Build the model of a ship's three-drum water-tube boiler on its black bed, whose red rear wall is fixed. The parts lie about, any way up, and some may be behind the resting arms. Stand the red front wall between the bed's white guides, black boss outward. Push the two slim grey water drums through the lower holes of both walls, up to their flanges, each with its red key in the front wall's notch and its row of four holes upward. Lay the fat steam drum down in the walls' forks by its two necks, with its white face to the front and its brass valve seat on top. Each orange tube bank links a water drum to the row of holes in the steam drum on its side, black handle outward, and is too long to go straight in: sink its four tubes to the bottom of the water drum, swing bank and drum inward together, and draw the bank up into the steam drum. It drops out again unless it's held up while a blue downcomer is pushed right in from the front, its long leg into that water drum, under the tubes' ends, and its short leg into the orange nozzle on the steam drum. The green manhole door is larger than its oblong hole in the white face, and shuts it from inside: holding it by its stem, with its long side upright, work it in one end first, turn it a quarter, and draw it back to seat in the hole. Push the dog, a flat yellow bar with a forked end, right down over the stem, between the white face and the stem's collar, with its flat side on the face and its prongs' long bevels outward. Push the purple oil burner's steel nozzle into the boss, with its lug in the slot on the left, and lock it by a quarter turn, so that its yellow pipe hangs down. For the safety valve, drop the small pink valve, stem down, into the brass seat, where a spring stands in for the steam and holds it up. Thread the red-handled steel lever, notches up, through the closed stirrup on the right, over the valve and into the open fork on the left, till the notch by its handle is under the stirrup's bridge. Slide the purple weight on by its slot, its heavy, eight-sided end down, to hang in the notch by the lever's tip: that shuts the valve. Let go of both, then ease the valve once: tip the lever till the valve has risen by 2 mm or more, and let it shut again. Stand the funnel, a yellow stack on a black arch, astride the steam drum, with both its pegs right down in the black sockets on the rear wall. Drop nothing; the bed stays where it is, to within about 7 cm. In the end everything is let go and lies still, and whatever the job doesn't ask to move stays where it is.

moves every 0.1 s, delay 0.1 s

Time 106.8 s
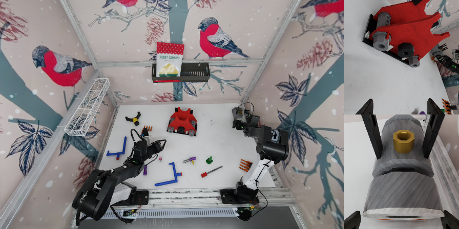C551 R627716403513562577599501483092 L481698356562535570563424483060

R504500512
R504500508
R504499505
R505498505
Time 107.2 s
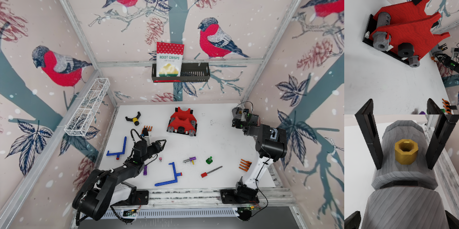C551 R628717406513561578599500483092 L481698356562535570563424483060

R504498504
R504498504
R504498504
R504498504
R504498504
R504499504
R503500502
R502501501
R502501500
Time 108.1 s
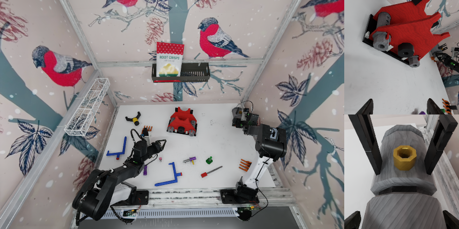C551 R628716407513561579599501483092 L481698356562535570563424483060

R502500500
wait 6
R501500500500500500473
R501500500500500500473
R501501500500500500485
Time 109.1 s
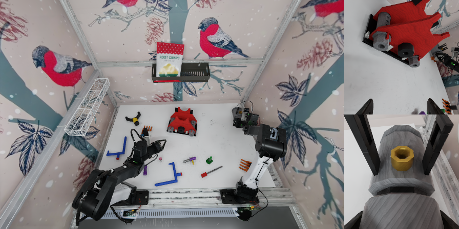C551 R629716407514560578598500482079 L481698356562535570563424483060

R500501500500500500488
R500501500500500500487
R500501500500500500487
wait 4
R499491500
R499481500
R487462497
R475444494
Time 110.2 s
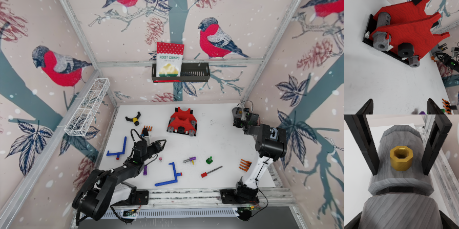C551 R629716407514561578598500482078 L481698356562535570563424483060

R456429490500500501490
R444416492501500501490
R438408495505502500490
R439404497507504499490
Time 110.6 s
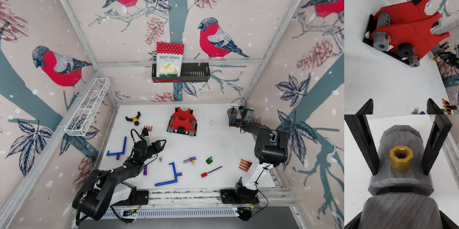C551 R613708402511571570599501483078 L481698356562535570563424483060

R442408494509506499490
R444414491508508499490
R445420488508509499490
R444423487508509498490
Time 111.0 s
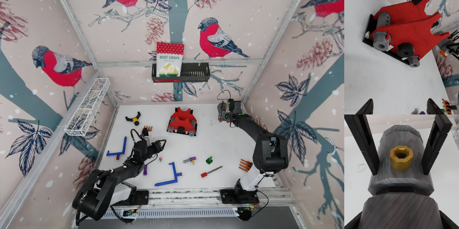C551 R589690401510572568599500485078 L481698356562535570563424483060

R444423486510510498490
R444422485511510498490
R446425486513511499490
R447432487512511498490
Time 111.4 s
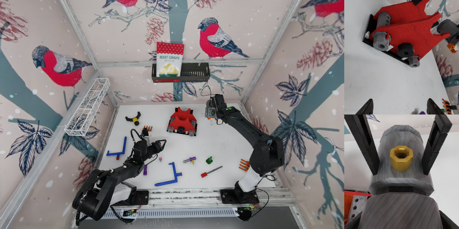C551 R564675397511572569599499486078 L481698356562535570563424483060

R447444487511512497490
R447452486510511496490
R447456485512511496490
R448455484515511497490
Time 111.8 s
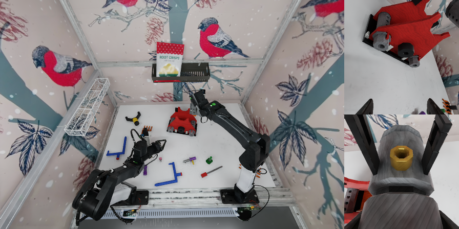C551 R541663394511569572599499485078 L481698356562535570563424483060

R451458486519510498490
R454463487523509498490
R473480492520510498490
R489493499517511499490
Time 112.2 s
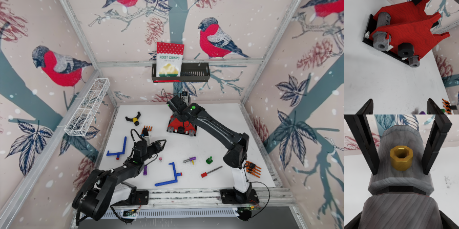C551 R513659388511562578599498487078 L481698356562535570563424483060

R505498506515511500490
R515501511514511500490
R517494510513510501490
R515482510514509503490
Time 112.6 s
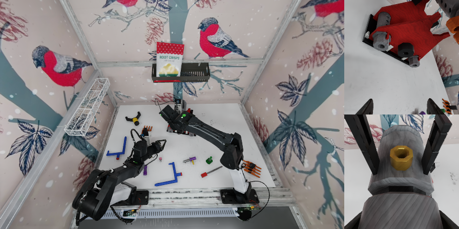C551 R508670385515560578599494486078 L481698356562535570563424483060

R515469510514508505490
R516468511513507505490
R516467511512507505490
R516467511512507504490
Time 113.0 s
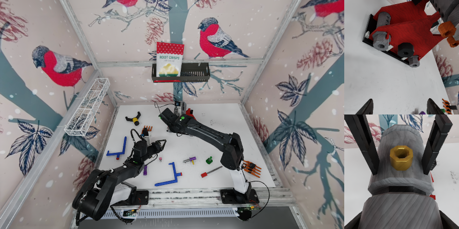C551 R508672385516559579599494485078 L481698356562535570563424483060

R516467511512507504490
R516467511512507504490
R516467511512507504490
R516467511512507504490
R516471511512507504490
R516475511512507504490
R516480511512507504490
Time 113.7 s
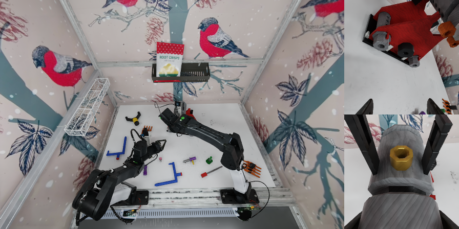C551 R508672385516558580599494485078 L481698356562535570563424483060

R516484511511507504490
R516487511510506504490
R516491511509506503490
R516496511508506502490
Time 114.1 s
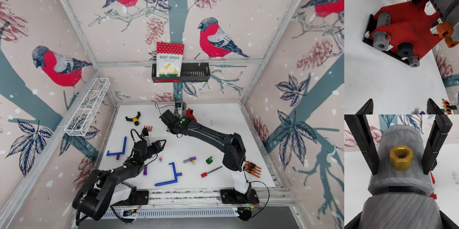C551 R508673385515556581599497484078 L481698356562535570563424483060

R516500511507505501490
R516503510505505500490
R516505509504504500490
R515504509502504499490
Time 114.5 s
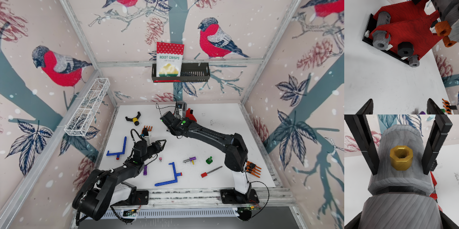C551 R509674386515552584598501482078 L481698356562535570563424483060

R515504508502504498490
R515503508501503498490
R515504508501503497490
R515503507500503497490
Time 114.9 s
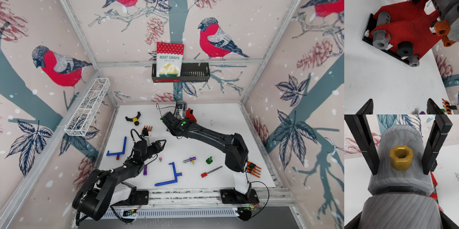C551 R509674386515551585598502482078 L481698356562535570563424483060

R515503507500503497490
R515503507500503497490
R515503507500503497490
R515503508500503497490
R515503510500504497490
R515503510500504497490
R515503510500504497490
R515503510500504497490
R515503510500504497490
R515503510500504497490
R515503510500504497490
R515503510500504497490
R515503510500504497490
R515503510500504497490
R515503510500505497490
R515503510500505497490
R515503510500504497490
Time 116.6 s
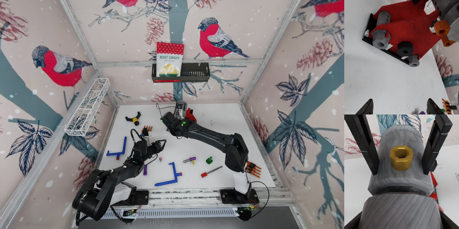C551 R509674386515551585598502481078 L481698356562535570563424483060

R515503510501504497490
R515503510501504497490
R515503510501504497490
R515503510501504497490
R515503510501504497490
R515503510501504497490
R515507509500504497490
R515510509499504496490
R514513508498504496490
R514517507498504496490
R514520507497503495490
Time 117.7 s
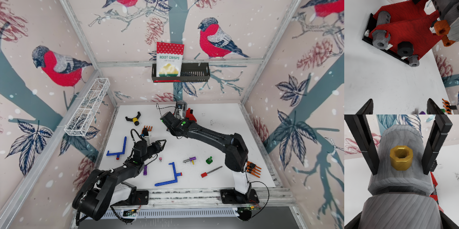C551 R509674386515551585598502481078 L481698356562535570563424483060

R514523507497503495490
R514527506497503495490
R514530506496503495490
R515532506496503494490
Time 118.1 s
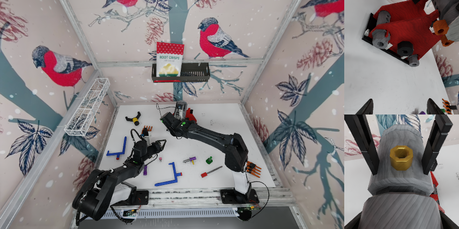C551 R508675386515550585598504480078 L481698356562535570563424483060

R515534506495502494490
R515536506494502494490
R515538506493501493490
R515541505492500492490
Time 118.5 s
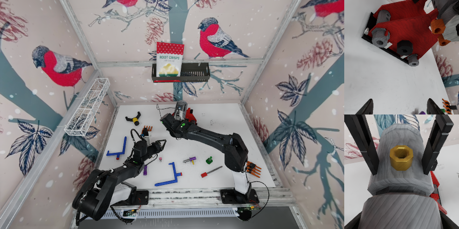C551 R508675387516548587597506479078 L481698356562535570563424483060

R515543504491500491490
R516542503491500491490
R515541501489499489490
R515542499489498489490
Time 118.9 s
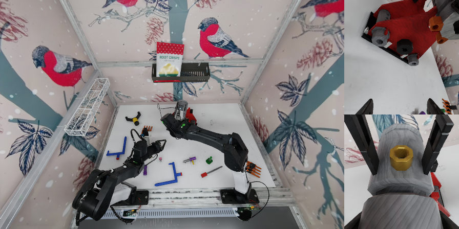C551 R509676388516545588597510477078 L481698356562535570563424483060

R515541499488498489490
R515541499488498489490
R515541498488498488490
R515541498488498488490
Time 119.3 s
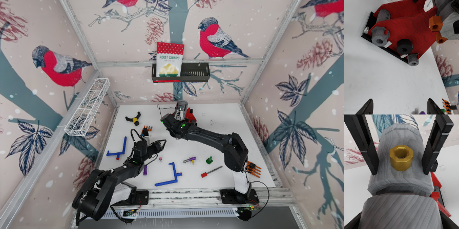C551 R509676388516545588597510477078 L481698356562535570563424483060

R515541498488498488490
R515541497488498488490
R516541495488498488490
R516541495488498488490
R516541495488498488490
R516541495487498488490
R516541495487498488490
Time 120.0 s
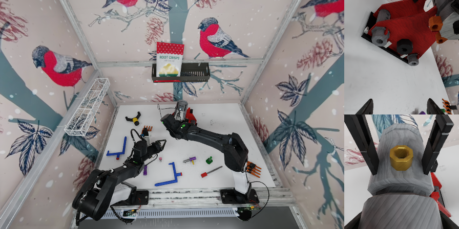C551 R509676388516544588597511477078 L481698356562535570563424483060

R516541495487498488490
R516541495487498488490
R516541495487498488490
R516541495487498488490
R516541494487498488490
R516541492487498488490
R516541492487498488490
R516541492487498488490
R516541492487498488490
R517541492486498487490
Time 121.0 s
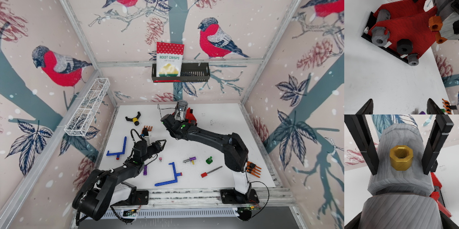C551 R509676388516544588597511477078 L481698356562535570563424483060

R516541492486498487490
R516540492486498487490
R516540493487498488490
R516540493487498487490
R515535494487498488490
R515530496487499488490
R515524498487499488490
R514519500488500488490
R514516501489500489490
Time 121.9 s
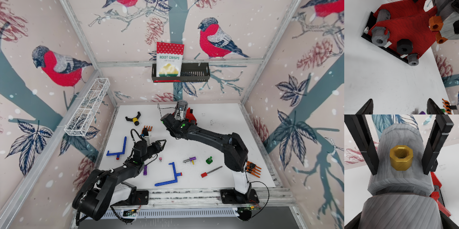C551 R509676388516546587597510477078 L481698356562535570563424483060

R514512502490501490490
R514508504492502492490
R513504505493502493490
R513502506494502494490
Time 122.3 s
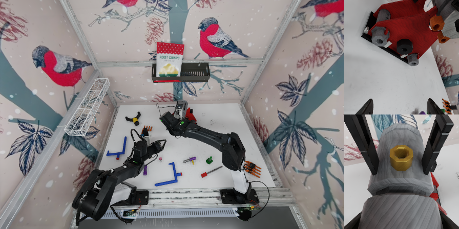C551 R509675389519549585597505476078 L481698356562535570563424483060

R513499506495502495490
R513500506496502496490
R513501505497502497490
R512501504498502497490
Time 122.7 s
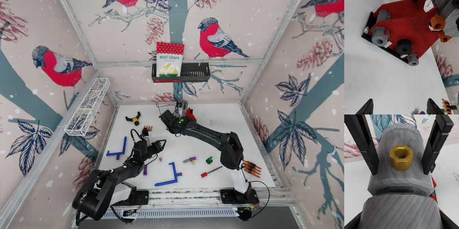C551 R509675389520551584597502476078 L481698356562535570563424483060

R509500502499501497490
R507497500
R507491500
R507487500503502499490
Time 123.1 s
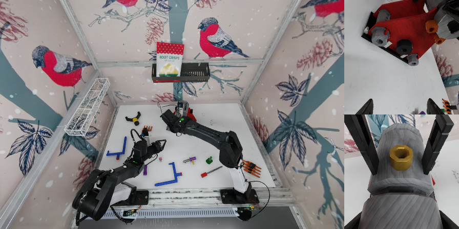C551 R511678391521554581597500475078 L481698356562535570563424483060

R507487500503502499490
R507487500503502499490
R507487500503502498490
R507487500503502498490
R507487500503502498490
R507487500503502499490
R507487500503502499490
R507487500503502499490
R507487500503502499490
R507487500503502499490
R507488500503502499490
R507488500503502499490
R506488500503502499490
R506488500503502499490
R506488500503502499490
R506488500503501499490
R506488500503501499490
R506488500503501499490
R506488500503502499490
R506488500503502500490
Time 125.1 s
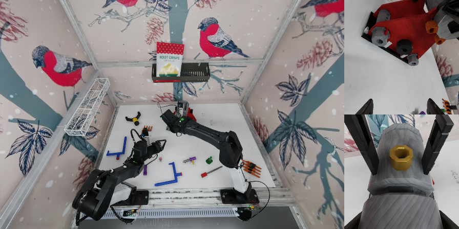C551 R511678391522554581597499475078 L481698356562535570563424483060

R505488500503501500490
R503488501503501501490
R502488501503501502490
R502488501503501502490
R502488501503501502490
R502488501503501502490
R502488501503501502490
R502488501503501502490
R502488501503501502490
R502489501503501502490
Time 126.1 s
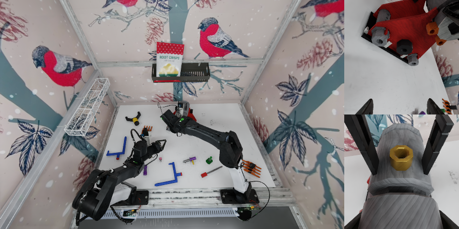C551 R512678390523554581597497475078 L481698356562535570563424483060

R501491502503501502490
R500495502
R499500502
R498501502
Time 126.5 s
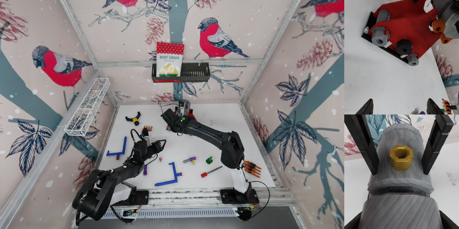C551 R513675390523553582597499474078 L481698356562535570563424483060

R498501502
R498501502
R498501502
R498501502
R498501502
R498501502
R498501502
R499502502
R499502501
